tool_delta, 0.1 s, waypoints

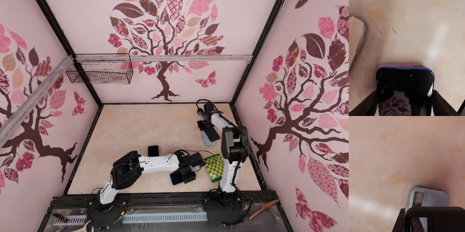R 201 829 581, -13 93 33, 94 0 35, 6. L 83 872 272, 21 97 8, 32 0 -95, 70. Camera 893, 0 77 64, 100 0 0

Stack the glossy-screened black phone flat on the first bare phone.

R493500521500501501494 L498501501500497498487
